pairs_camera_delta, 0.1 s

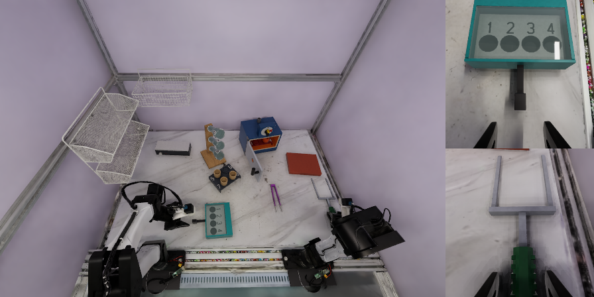R 527 312 867, -2 -16 99, 100 -1 2, 46. L -158 311 801, 64 44 63, 8 77 -63, 42. Camera 882, 1 -63 -78

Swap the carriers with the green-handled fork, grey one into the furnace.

R: position x=+2 y=+1 z=+3 rotation rx=-0.3 ry=+0.2 rz=-0.1 grip=-1 | L: position x=+0 y=+0 z=+0 rotation rx=+0.0 ry=+0.0 rz=+0.1 grip=+1
